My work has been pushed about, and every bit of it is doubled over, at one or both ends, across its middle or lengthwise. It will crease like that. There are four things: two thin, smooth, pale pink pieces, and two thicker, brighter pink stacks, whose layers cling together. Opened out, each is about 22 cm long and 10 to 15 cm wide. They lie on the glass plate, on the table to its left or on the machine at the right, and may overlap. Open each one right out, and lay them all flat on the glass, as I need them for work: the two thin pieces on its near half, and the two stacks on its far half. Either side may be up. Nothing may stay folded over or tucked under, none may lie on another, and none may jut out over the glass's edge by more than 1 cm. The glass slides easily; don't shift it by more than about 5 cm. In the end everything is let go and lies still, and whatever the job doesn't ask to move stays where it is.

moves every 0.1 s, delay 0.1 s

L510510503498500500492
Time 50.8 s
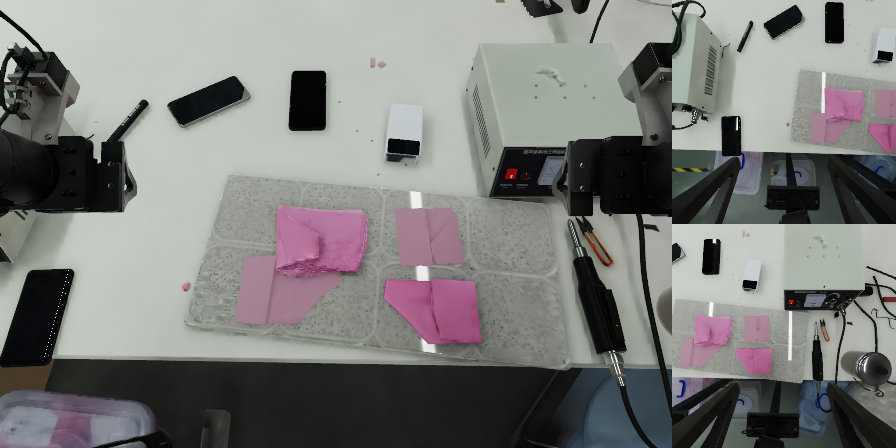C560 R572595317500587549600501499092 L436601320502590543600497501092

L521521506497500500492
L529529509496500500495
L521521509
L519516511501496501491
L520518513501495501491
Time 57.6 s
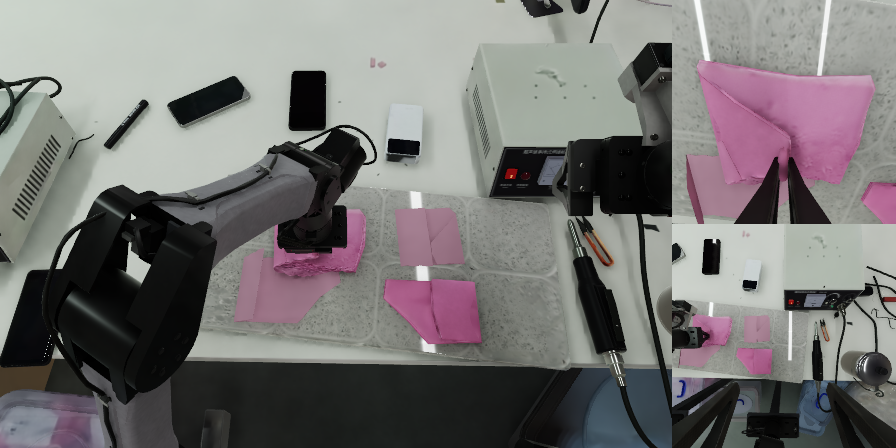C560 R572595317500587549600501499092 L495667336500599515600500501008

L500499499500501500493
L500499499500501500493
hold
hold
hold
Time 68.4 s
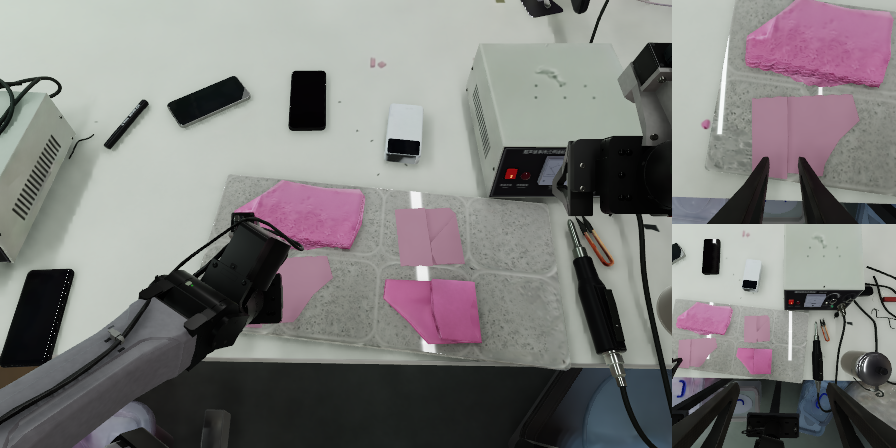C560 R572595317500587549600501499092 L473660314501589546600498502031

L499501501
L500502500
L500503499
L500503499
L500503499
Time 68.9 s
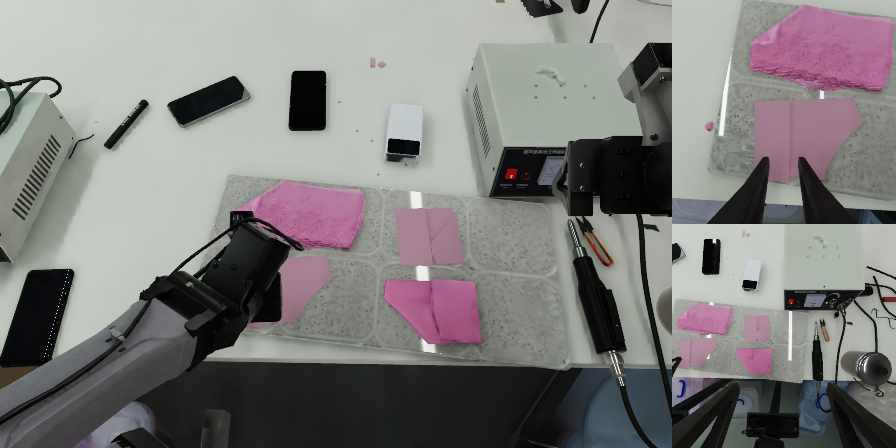C560 R572595317500587549600501499092 L473659315499588548600499503031

L500502499
hold
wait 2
L501508499
L501514499
L501517499
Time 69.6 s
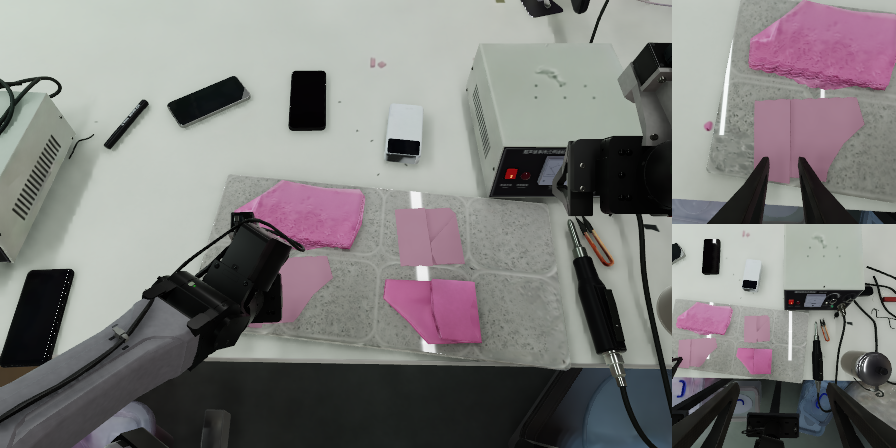C560 R572595317500587549600501499092 L472660315499588548600499503031

L502511501
L504506504
L505505504
L504507503
L503508501
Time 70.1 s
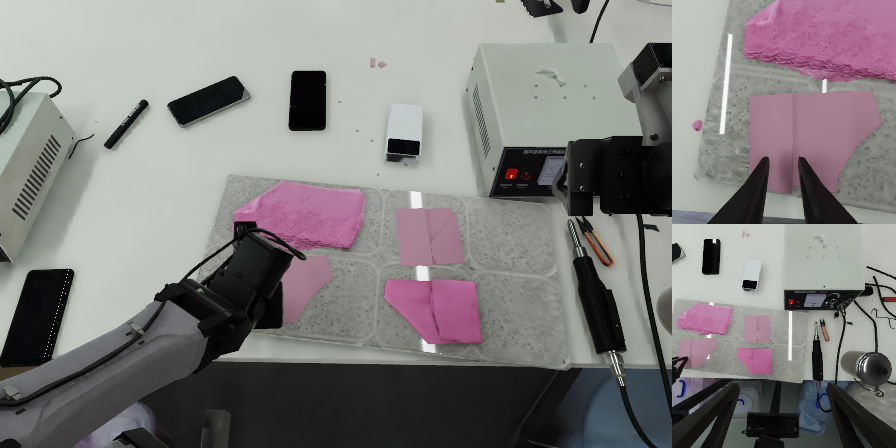C560 R572595317500587549600501499092 L472666314498588547600500503031

L503508502
L503508502
L504505502
L503502502
L503499502
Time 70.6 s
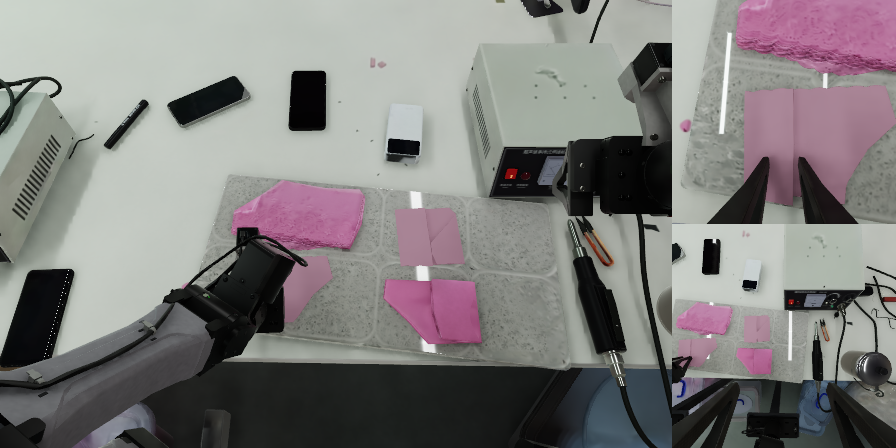C560 R572595317500587549600501499092 L472670314498589547600501502031

L502499502
hold
hold
L501500500500500500469
L501500500500500500469
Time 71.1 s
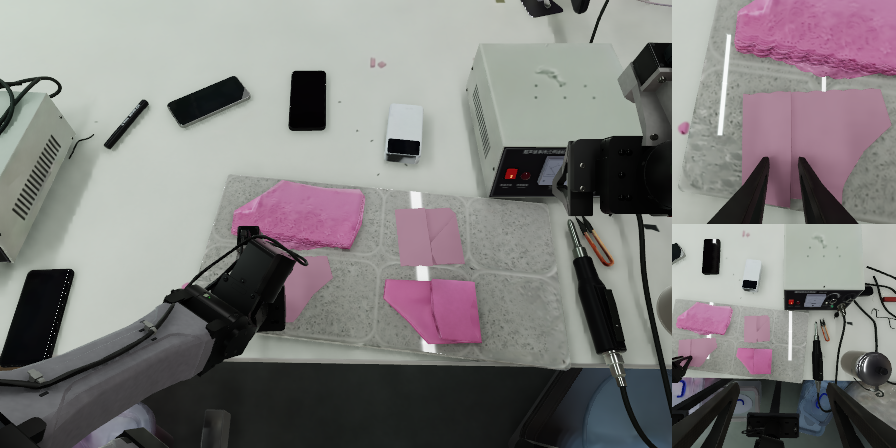C560 R572595317500587549600501499092 L473669315499588547600500502022

L501500499500500500488
L500500500500500500493
L500500500500500500493
L500500500500500500493
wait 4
L494479502501500493493
L488458503501500486493
L484439504501500480493
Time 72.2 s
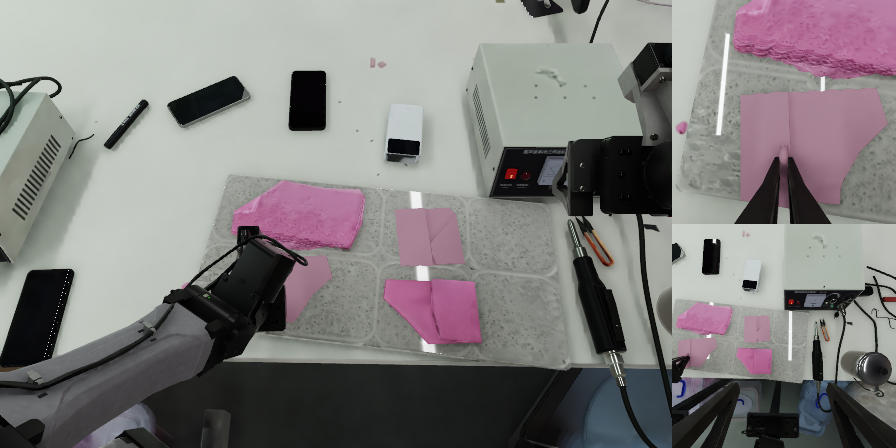C560 R572595317500587549600501499092 L473669315500588547600499502008

L486429504501503478493
L491431501499508477493
L492437496496510477493
L491440493495512476493
L492439493495514475493
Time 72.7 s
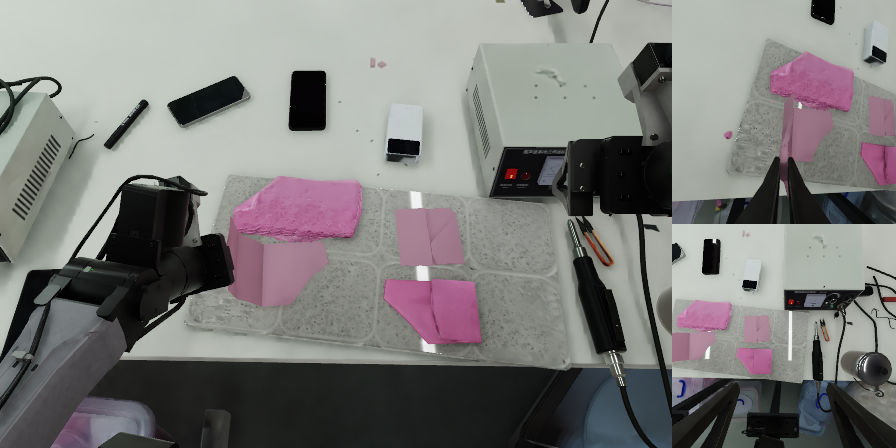C560 R572595317500587549600501499092 L461643321520583552595470511008

L493439493496515475493
L495442493495516474493
L496446492496516473493
L496447492496516471493
L495457491497515476493
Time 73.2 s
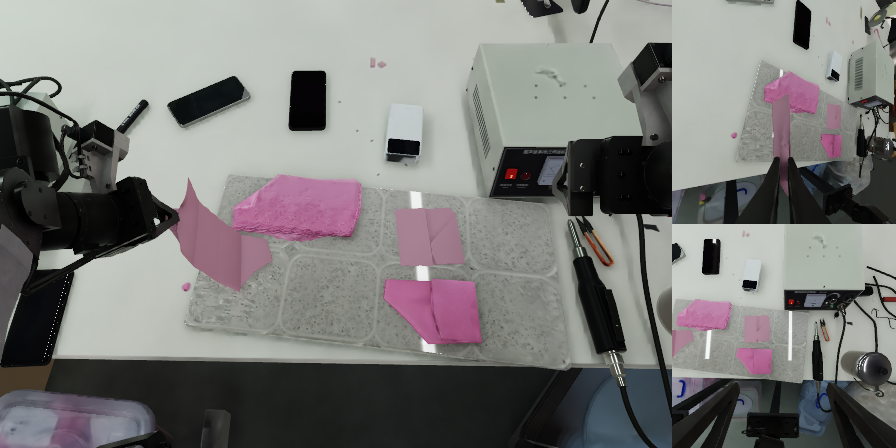C560 R572595317500587549600501499092 L450621326543577546585448509008

L495466492498514482493
L504476488499512487493
L502482490500510490493
L499487492500509492493
L493488497500507493493
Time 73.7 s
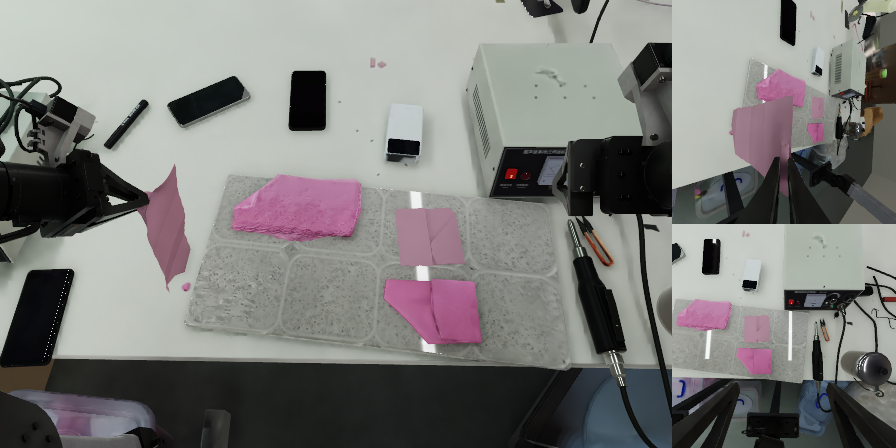C560 R572595317500587549600501499092 L443615327556573538578438504008

L498488497501505493493
L500488496501505493493
L502486495502504494493
L499486498502504494493
L499488498501504493493
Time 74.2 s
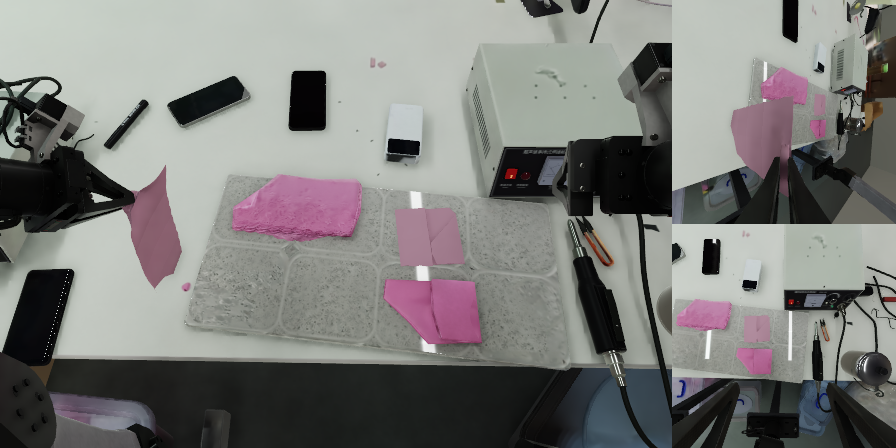C560 R572595317500587549600501499092 L439616328558574535578438502008

L499488498501503493493
L500488497501503493493
L501487497501503494493
L503486497501503494493
L506487496501502494493
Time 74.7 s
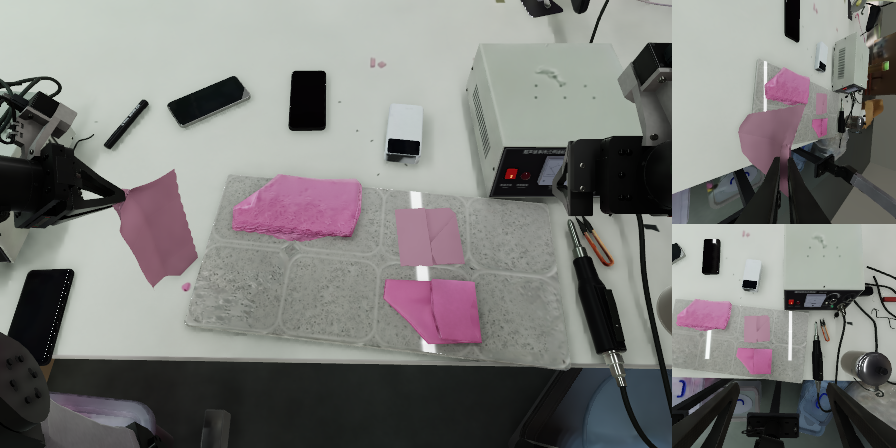C560 R572595317500587549600501499092 L435616329559574533578438500008

L507488494501501493493
L507487494501501493493
L507488494501501493493
L507488494501501493493
L507488496501501494493
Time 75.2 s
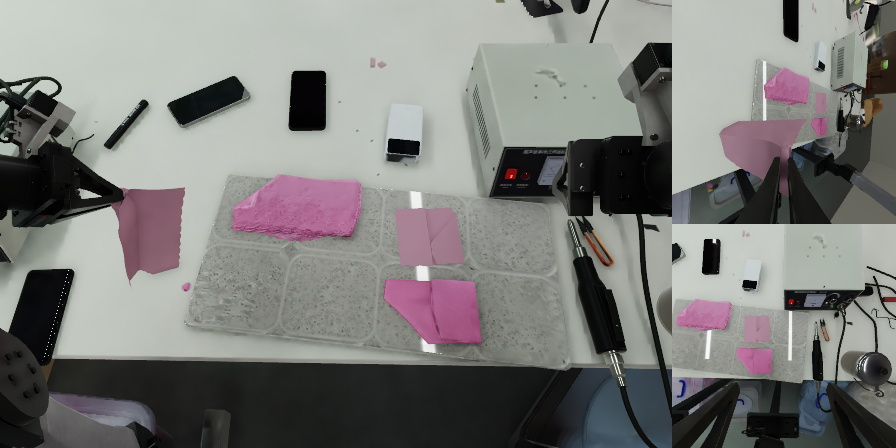C560 R572595317500587549600501499092 L435616329559574532578437500008

L506491497501501495493
L505494498500501497493
L503498499
L500500500
hold
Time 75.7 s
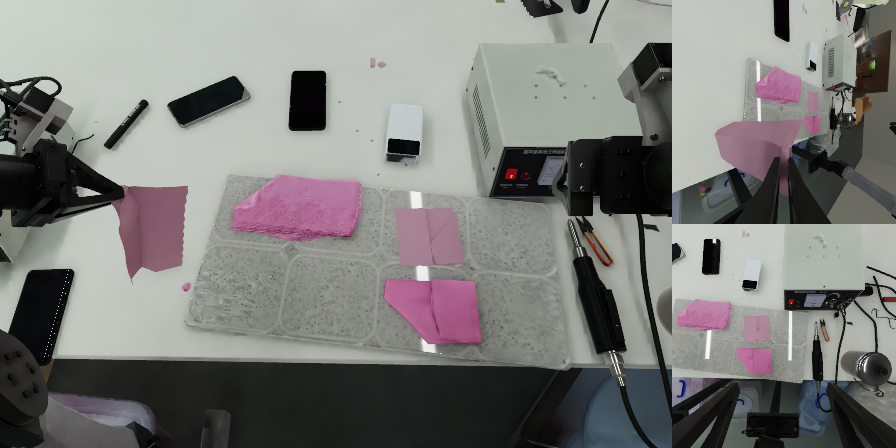C560 R572595317500587549600501499092 L437612327564570532574433498008

hold
hold
L511509496501499501493
L523516492502499500493
L523516492
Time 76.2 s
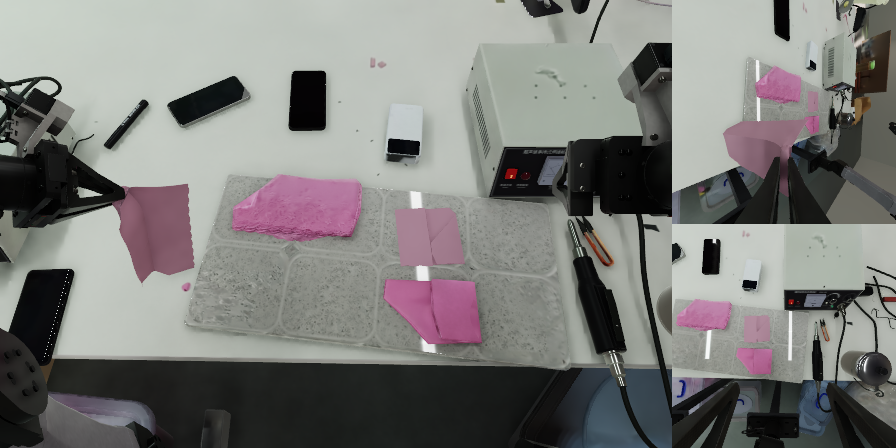C560 R572595317500587549600501499092 L437613327564570532574433499008

L529510494507499502493
L531507497510499503493
L526507497508498502493
L526510499508498505493
L526515502508497507493
